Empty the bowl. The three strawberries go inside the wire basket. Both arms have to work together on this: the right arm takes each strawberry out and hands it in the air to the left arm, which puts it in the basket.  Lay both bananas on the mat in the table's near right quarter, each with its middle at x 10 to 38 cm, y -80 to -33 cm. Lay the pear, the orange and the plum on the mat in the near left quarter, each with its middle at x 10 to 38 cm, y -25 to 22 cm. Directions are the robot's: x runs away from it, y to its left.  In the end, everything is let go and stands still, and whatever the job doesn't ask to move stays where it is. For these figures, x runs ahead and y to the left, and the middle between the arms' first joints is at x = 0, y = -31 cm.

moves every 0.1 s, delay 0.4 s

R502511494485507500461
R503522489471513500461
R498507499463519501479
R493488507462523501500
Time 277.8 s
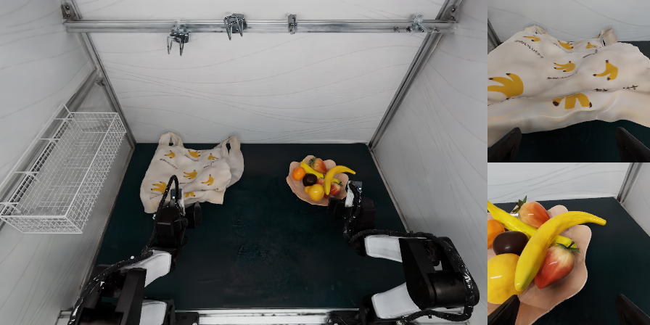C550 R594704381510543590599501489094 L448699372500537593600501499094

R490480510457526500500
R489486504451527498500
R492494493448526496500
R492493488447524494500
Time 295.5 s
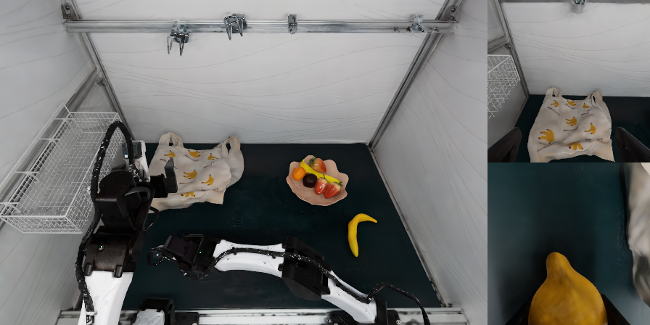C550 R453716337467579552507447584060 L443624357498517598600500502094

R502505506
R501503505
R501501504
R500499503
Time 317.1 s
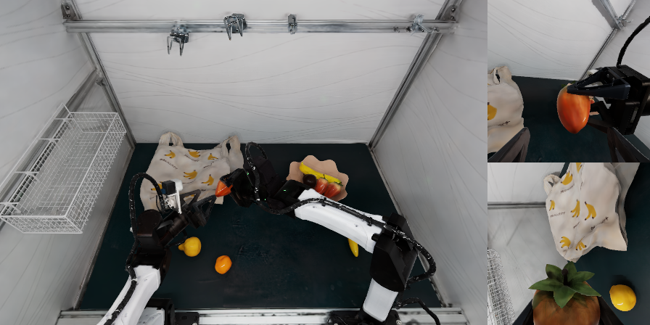C550 R486667369433553551543585469052 L473663357565499576567453443077

R496492509504501503500
R497492506504501503500
R498493504503500502500
R499496502
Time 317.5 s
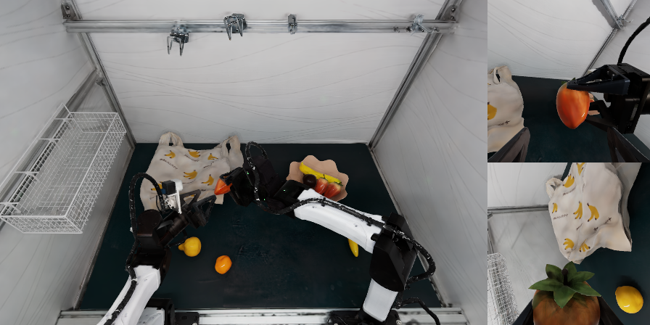C550 R485666370433551553540586467052 L473663357565499576567453443077

hold
hold
hold
hold
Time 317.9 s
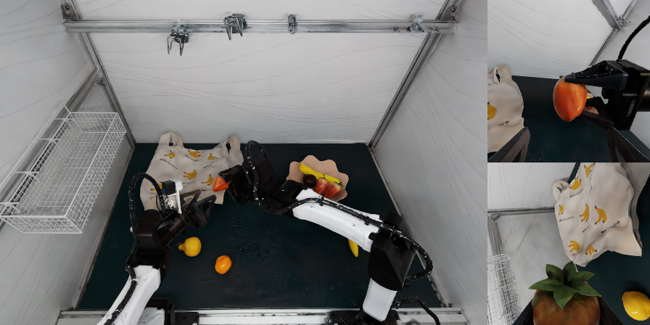C550 R484665372432548556537588469052 L473663357565499576567453443077

hold
R501502500
hold
hold
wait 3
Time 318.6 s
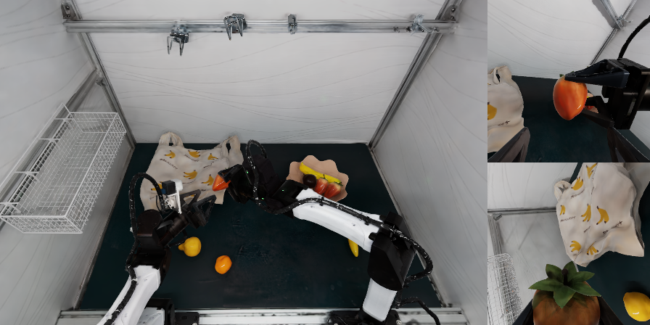C550 R484664372432547556537588470052 L473663357565499576567453443077

L506493505505505499500
L511486509510509498500
L515488516510510497500
L516487520509509496500
L516483521509507497500
L517477521510505497500
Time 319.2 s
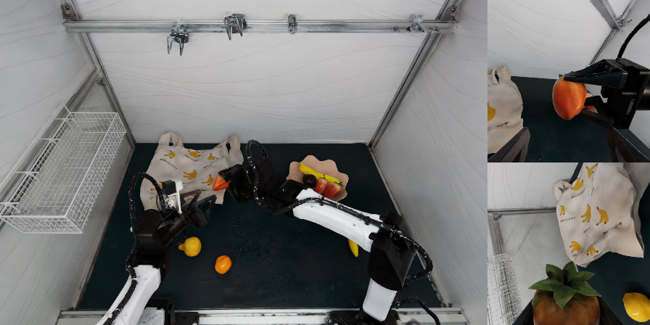C550 R484664372432547556537588470052 L474663358566498575566453441077

L518478521508503498500
L518482521506501498500
L518484520504500499500
L517487519504500499500
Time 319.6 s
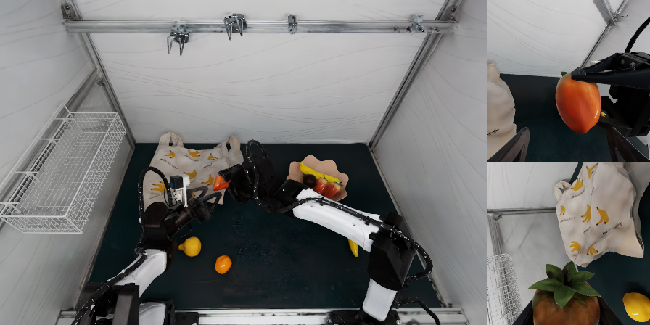C550 R484664372432547556537588470052 L478667364572497570560451437077

L511488514503499499500
L505490511503499499500
L500490508503498499500
L500490507503498499500
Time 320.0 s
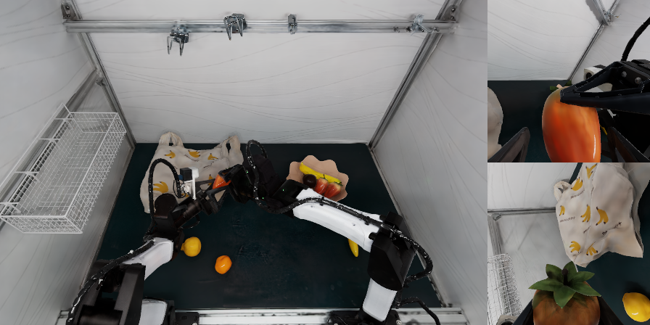C550 R484664372432548556537588470052 L485665368575495566557453432077

L500490507503498499500
L500490507503499499500
L501492505503499499500
L501495503
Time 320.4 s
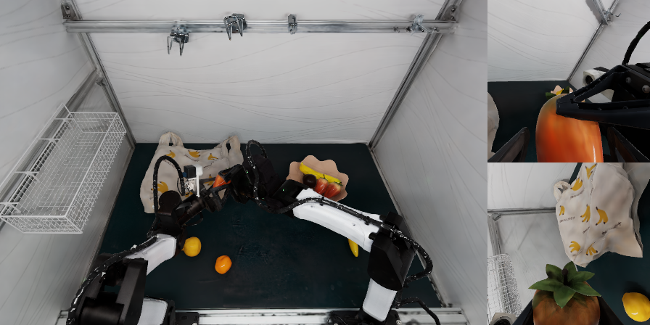C550 R484664372432548556537588470052 L487664370575495566556453432077

L501498501
hold
hold
hold
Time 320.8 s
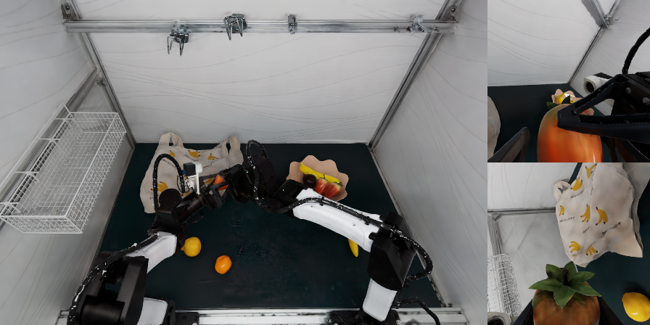C550 R484664372432548556537588470052 L487662372574493567557454432077

L501500500500501500494
L501500501500501500494
L501500500500501500489
L501500499500500500489
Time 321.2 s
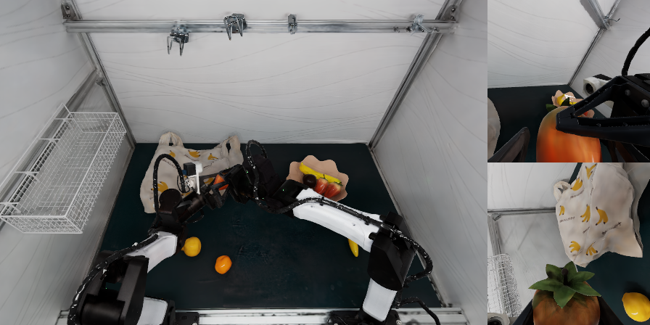C550 R484664372432548556537588470052 L487662372574492567557454432077

L500500499500500500489
L500500499500500500489
L500500499500500500489
L500500499500500500489
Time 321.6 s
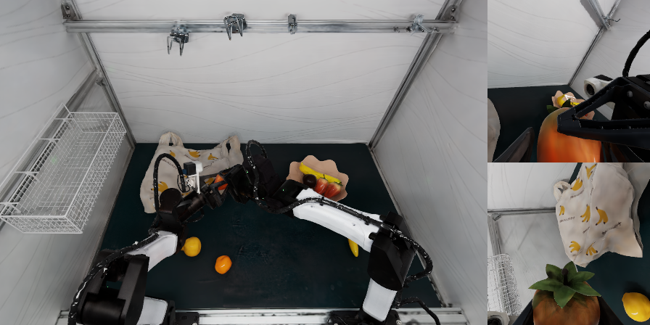C550 R484664372432548556537588470052 L487662372574492567557454432068

L500500499500500500489
L500500499500500500489
L500500499500500500489
L500500499500500500489
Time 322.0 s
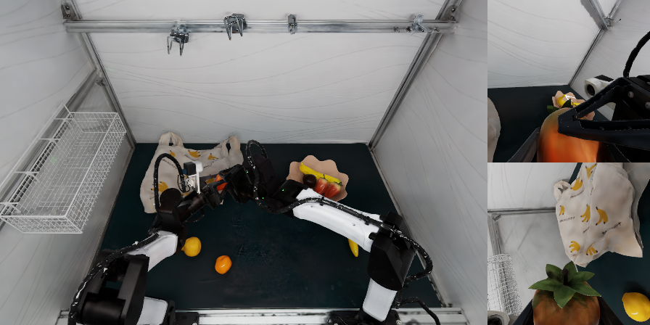C550 R484664372432548556537588470052 L487662372573492567557454432052

L500500499500500500494
R500500498500500500532 L500501498499501500494
R500500497499499500532 L501502497499502501494
R509500501500497498519 L492507490496502501504
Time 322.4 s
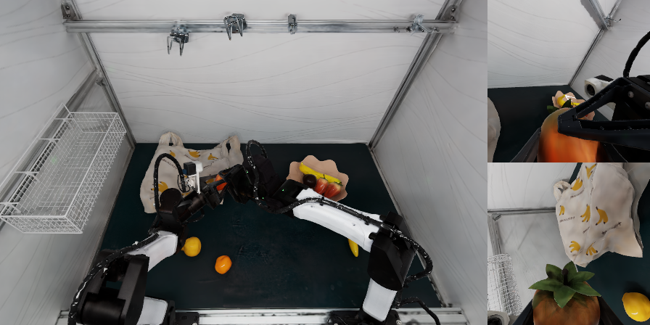C550 R484664372432548556537588470052 L487662372573492567557454432049

R519499506501496497500 L484511484492501502500
R542503514505494489500 L462511479487491503500
R560506518508492481500 L444512479482480505500
R576514516513487468500 L433498485480465510500
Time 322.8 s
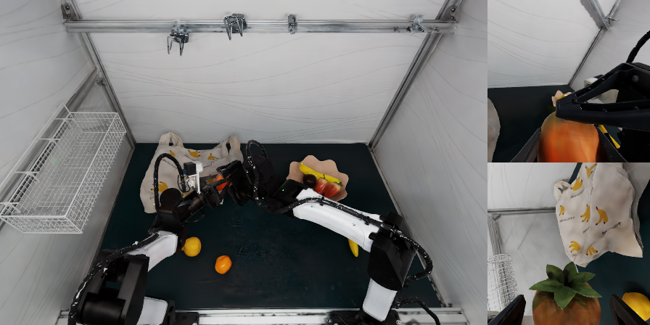C550 R484665372432548556537588470082 L487662372574492567557454432049

R582517512518483459500 L429490494479453514500
R582525508518478454500 L429479500478447516500
R582531507515476451500 L427472502479444517500
R583533509512474450500 L428474500478444517500
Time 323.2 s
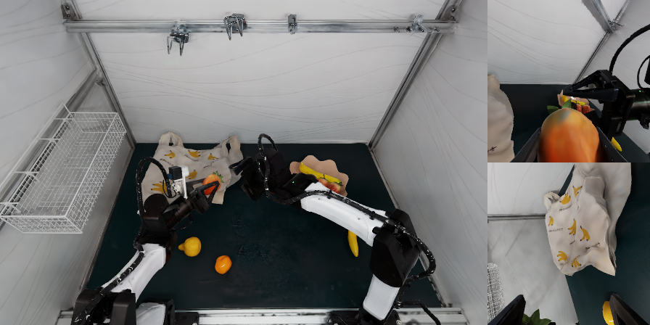C550 R497669380437555555549583473082 L475657365566496575564452440049

R584532510510473450500 L426475496478444517500
R584534511507472450500 L426474495478445516500
R583537513504472450500 L427470492479446516500
R578539514499474454500 L433471493480450515500
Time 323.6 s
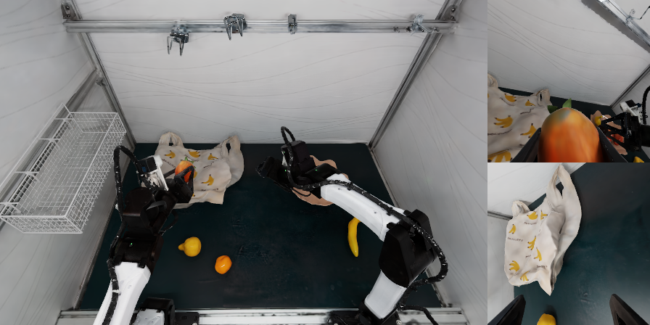C550 R523677387455570556581558494082 L458638364526506596588456479049

R573537514496476457500 L440473494481455513500
R556526512496482469500 L454481498485466509500
R541514510497488479500 L467482499491476506500
R521504505499493488500 L478495497493485504500
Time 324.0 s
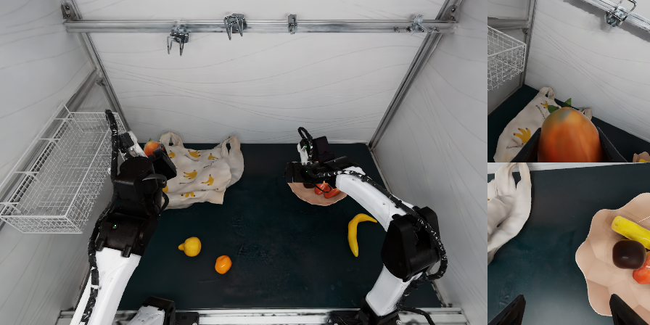C550 R547684392474580555597522514082 L443621364482516597591465522049

R509500502499496493500 L486504497493490503500
R503499499499497496500 L490510497493493502500
R501498498499499497500 L492510498494495502500
R501499498 L493509499495496502500
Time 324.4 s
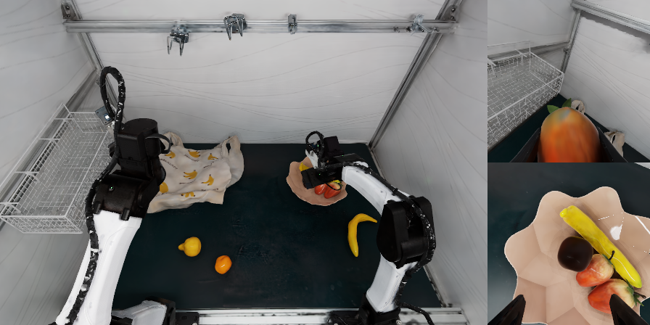C550 R568696398494588548594490531082 L430608367449522583579475556049

R501499498 L494508499495496502500
R501500498 L495507500496497502500
R500501498 L497506501497498501500
R499501498 L498502500
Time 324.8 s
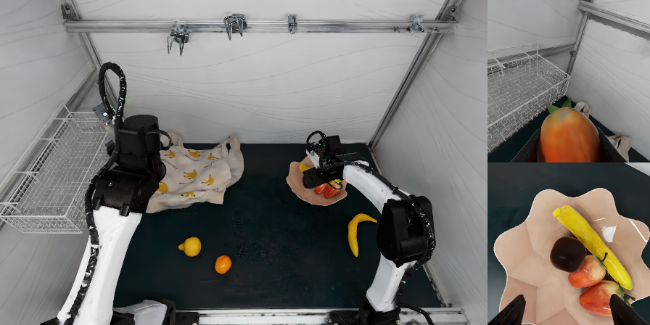C550 R569696398495588548593486534082 L429608366445523580577477559049

hold
hold
hold
hold
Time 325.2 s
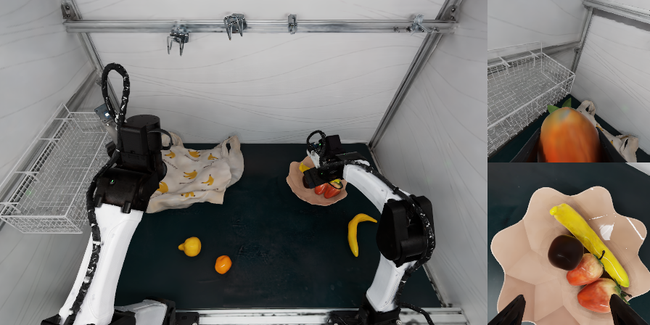C550 R570696398497588547593485533082 L427610366442525578576481562049

hold
hold
hold
hold
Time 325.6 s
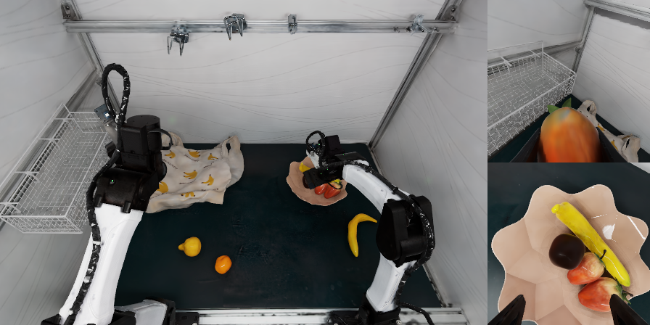C550 R570696398497588547593485534082 L427610366442525577576481563049

hold
R498507510504501501500 L493499511504503495500
R497515520507502501500 L485498521507505489500
R497527524507502501500 L467498532511504484500
R497537522505503500500 L459497539513504481500
R499540517502502500500 L451498541514502480500
R499535515501502500500 L450498541514502480500
R500527513 L450504538512501480500
R501522511 L450509535509499479500
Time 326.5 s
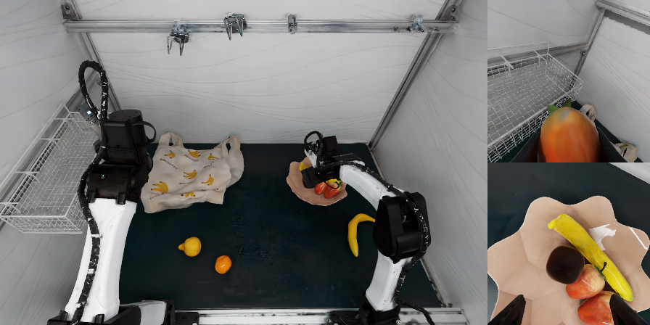C550 R569700403497586551593484533082 L416611370441527576570471565049

R502518510501502501500 L462525526497498478500
R502516509 L473540516486498477500
R503511506 L490544509480501480500
R503505505 L499544504479502483500
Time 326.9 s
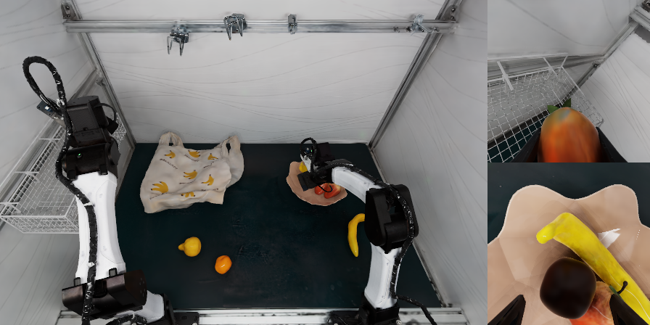C550 R568711407498587550593483533082 L394613381440533573557453567049

R503502503 L503535503486503489500
R503502502 L503528504493502494500
R503502502 L505529500496502496500
R504502502 L505529498497502497500
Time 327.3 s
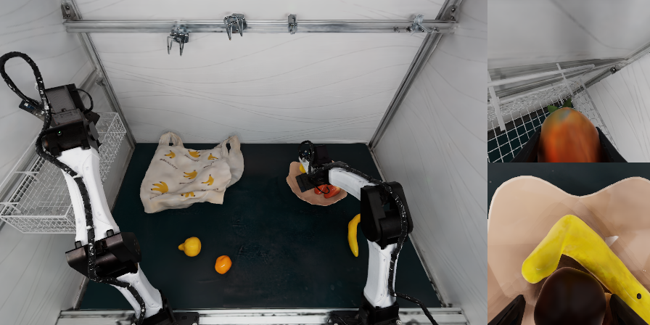C550 R568716408498587550593483533082 L382621388444549566544449574049

R503502501 L506510496
R501502500 L505489497506502501500
R501503499 L506484499506502501500
R501503498 L506487499505502501500
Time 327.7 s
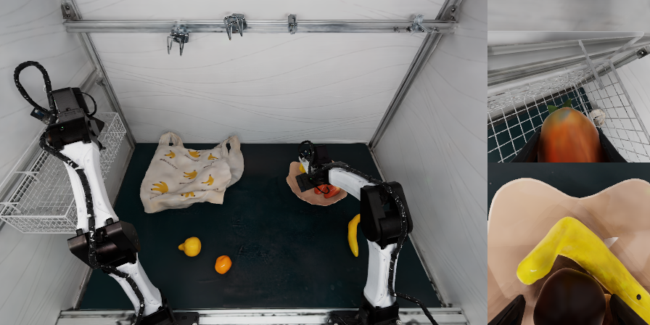C550 R568716409498586550593483532082 L382634389449563559540457581049

R501503498 L506489499504502501500
R501503497 L506489499504502501500
R501503497 L505491499503502501500
R501502498 L503494499
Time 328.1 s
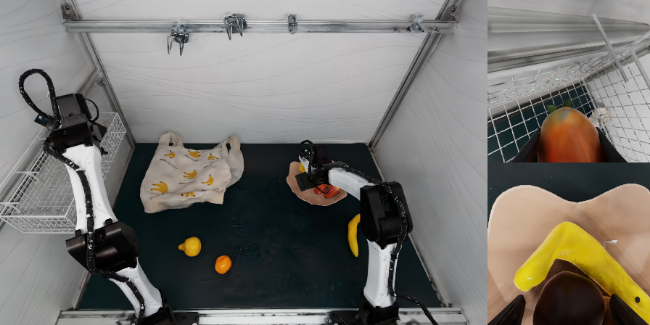C550 R568716410498586551593483531082 L382637389449563558539457581049

L502498500
L501502501
L500503501
L500503501
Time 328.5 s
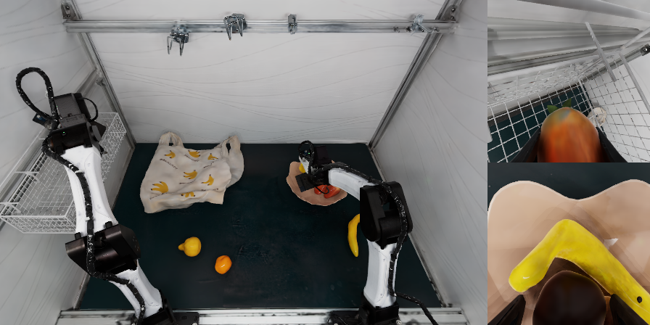C550 R568716409498586551594483531082 L382634388449561561540454579049

L499502500
L500502500
L499502500
L500502501
L499502500
L500502501
R501501499499500500494 L500502500499500500523
R501501499499500500494 L500502500499500500523
R500501499499500499489 L501504498498500499515
R499501499499499499489 L502507496497500498500
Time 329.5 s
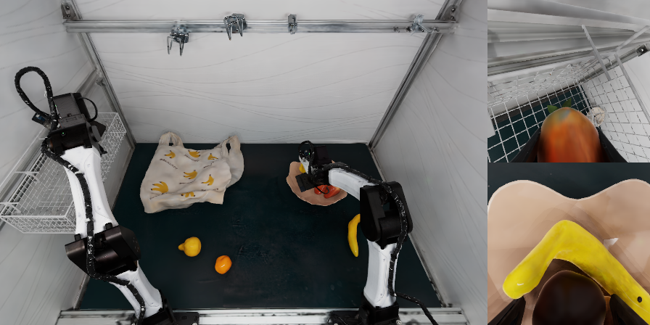C550 R568716409498586551594483531082 L383633388449560562541454579049

R499501499499499500489 L500493498499500499500
R499501499499499500489 L498478501501500501500
R499502498498499499489 L497449508514501508500
R500503497498500499489 L497432512524501515500
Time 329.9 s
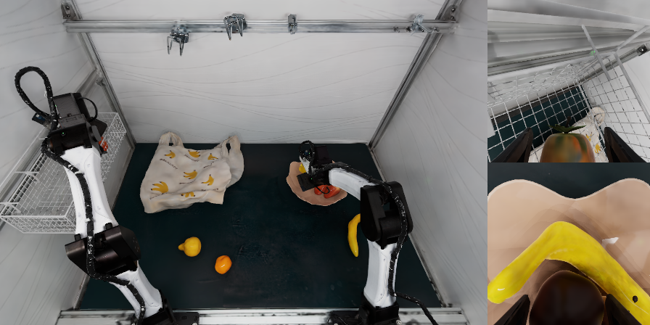C550 R568716409498586551594483531074 L383633388449560562541454579071

R501493491496500499489 L513439500525508520500
R502483485495500499489 L530436487525514526500
R495465475494498499489 L557448470514523527500
R489447466494497499494 L575453462506530528500
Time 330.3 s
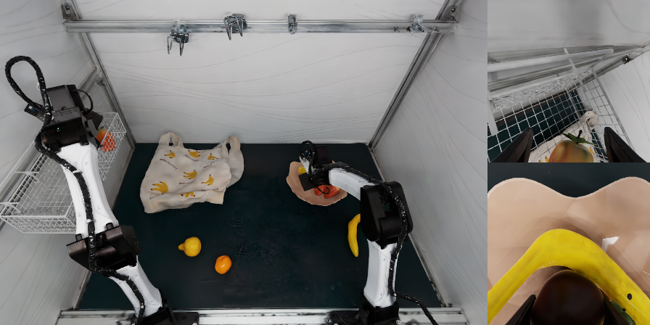C550 R569716409498586551594484531059 L382624389447554566543450575071

R466437459494492499494 L583465460502532529500
R443433459496487500494 L583481462500532530500
R425441460498483502504 L581499465500532531500
R421453457497482502500 L578508467501531531500
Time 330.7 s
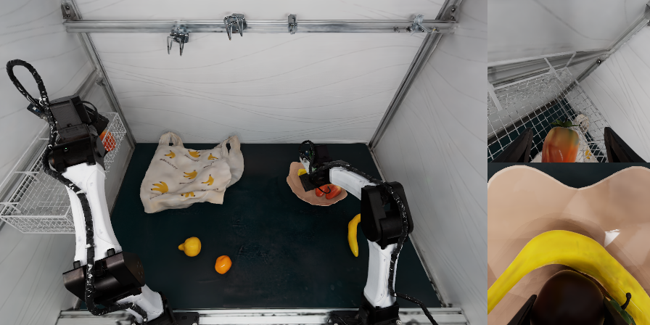C550 R569715405499589545593484532058 L392616383449536579562452562071

R422468456497483503500 L571519470502529529500
R422475458497484504500 L565523472504527527500
R421487459497483505500 L548523480504521520500
R419497459496483505500 L536520486504516514500
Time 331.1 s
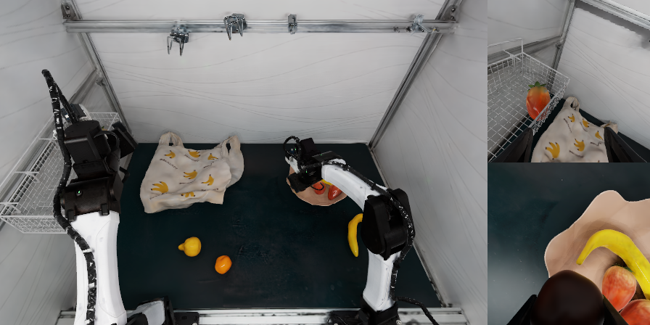C550 R550701393494592538587486548058 L419612368471525592590474536071

R419509458495483505500 L519508496504509507500
R419513457494482505500 L510501500503505503500
R417511459496482507500 L504494503503502500500
R414507462497483509500 L503493503503502500500
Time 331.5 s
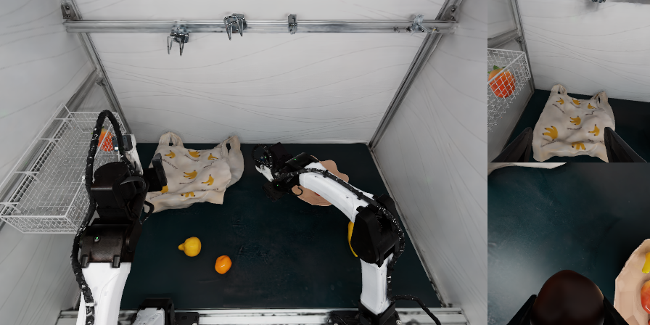C550 R528695381487593533576488564058 L438622358491522597599495510071

R427516472499486509500 L503494503503501499500
R440526479500489509500 L503494503503501499500
R466530489500495507500 L503494503503501499500
R480527498501498506500 L502495503
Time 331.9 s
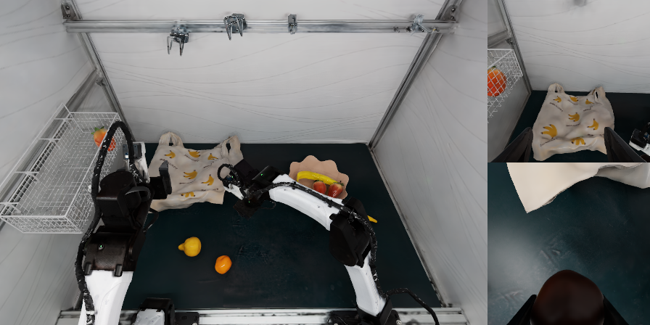C550 R499702365479595522559494581058 L442626356496521598600501504071

R491521502501500504500 L502497502
R493516502501500503500 L502498501
R493509502501500504500
R494503502501500504500
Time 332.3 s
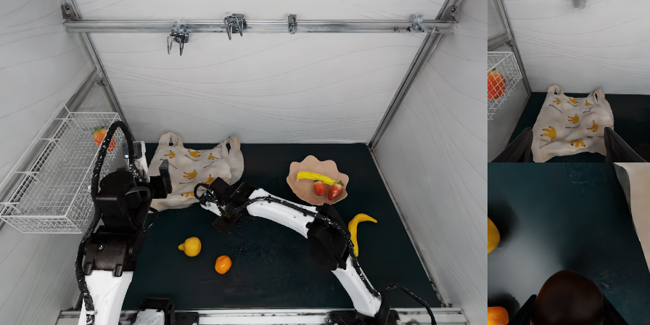C550 R483712357474595517549498587058 L442625357497519598600501503071

R493499502501500504500
R493497502501500504500
R493496502501500504500
R493497502501500504500
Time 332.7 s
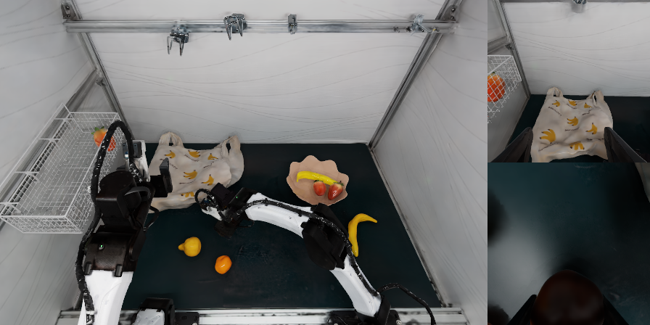C550 R483718356475595516549498587058 L443624357497518598600501503071

R494497501500500503500
R496498500
R498498500
R498498500
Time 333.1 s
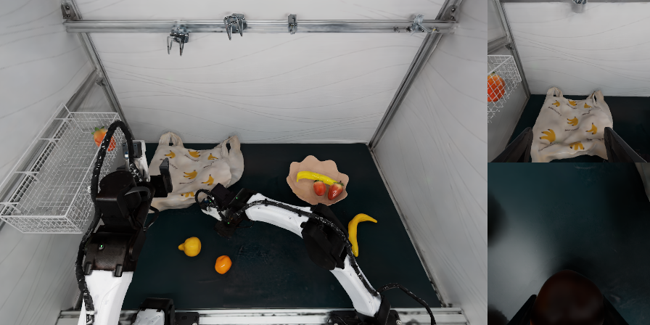C550 R483719357474595517549498587058 L443624357497518598600501503071

R499498500
hold
hold
hold
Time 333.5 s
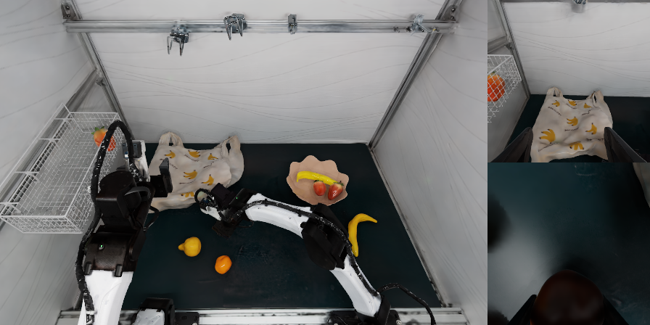C550 R482718357472595517549499587058 L443624357497518598600500503071

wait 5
R501498500500500500522
R503498498500500499522
R506490496499499498515
R510481493498499497500
R518463499500496497500
R525448504502493498500
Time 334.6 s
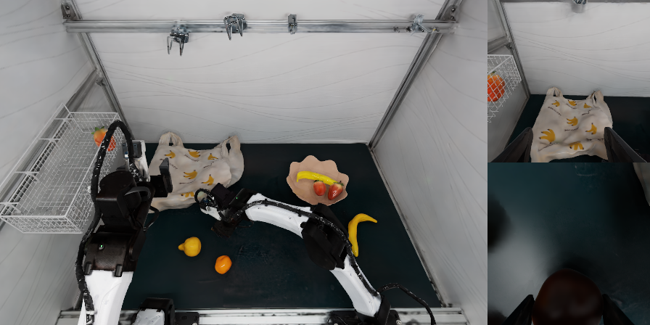C550 R482718357472594516549499587072 L443624357497518598600500503071

R543445521506489499500
R558447535509487500500
R570459543509486498500
R577474541507485495500
